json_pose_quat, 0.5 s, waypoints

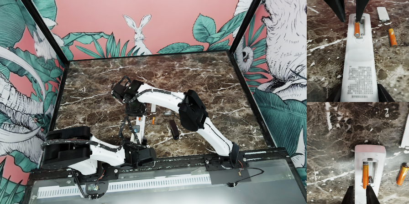R 260 103 57, 8 2 -100, -13 -99 -3, 17. L 152 104 13, 80 -12 -59, -15 -99 0, 48. Camera -155 38 853, 52 -3 -85, -8 -100 -2
{"right": {"position": [0.260, 0.103, 0.057], "rotation": [0.014, -0.997, 0.067, -0.039], "gripper": 0.017}, "left": {"position": [0.152, 0.104, 0.013], "rotation": [0.033, 0.890, -0.070, 0.450], "gripper": 0.048}}

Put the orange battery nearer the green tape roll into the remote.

{"right": {"position": [0.252, 0.095, 0.050], "rotation": [-0.008, -0.997, 0.065, -0.029]}, "left": {"gripper": 0.005}}
